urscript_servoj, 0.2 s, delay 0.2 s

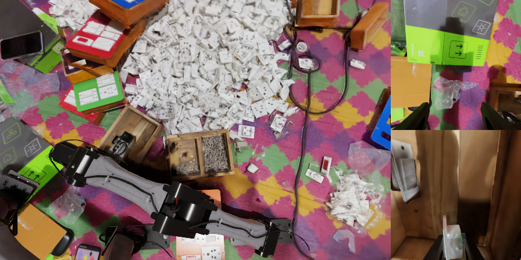R joints 65 145 134 -72 5 97, 226 268 38, 11 6 -99, -53 -84 -11, 25. L joints 58 73 70 -62 0 -1, 150 447 202, 20 35 -91, 86 -51 0, 65. Camera 149 7 769, 25 -1 -97, -4 -100 0
servoj([1.1381, 2.5382, 2.3354, -1.2542, 0.0855, 1.6938]) # right
rq_move(184) # right
servoj([1.0175, 1.2758, 1.2233, -1.0841, 0.0017, -0.0200]) # left
rq_move(74) # left

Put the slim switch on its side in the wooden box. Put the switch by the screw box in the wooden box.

servoj([1.1401, 2.5707, 2.3490, -1.2943, 0.0998, 1.7091]) # right
rq_move(255) # right
rq_move(76) # left
